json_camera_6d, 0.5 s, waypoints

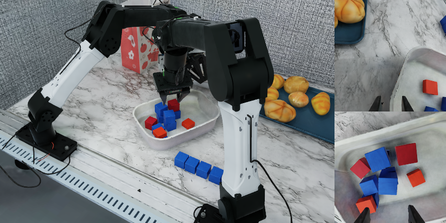R 11 -37 877, -6 63 77, 97 -15 20, 43. L 119 -111 985, 53 85 -2, -58 34 -74, 25. Camera 658, 0 -77 -64
{"right": {"position": [0.011, -0.037, 0.877], "rotation": [-0.246, -0.761, 0.600, 0.967, -0.154, 0.202], "gripper": 0.043}, "left": {"position": [0.119, -0.111, 0.985], "rotation": [0.622, -0.403, -0.671, -0.580, 0.339, -0.741], "gripper": 0.025}}

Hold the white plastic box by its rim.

{"right": {"position": [0.008, -0.028, 0.891], "rotation": [-0.222, -0.767, 0.602, 0.974, -0.143, 0.177], "gripper": 0.044}, "left": {"position": [0.117, -0.095, 0.995], "rotation": [0.643, -0.427, -0.636, -0.564, 0.298, -0.770], "gripper": 0.025}}
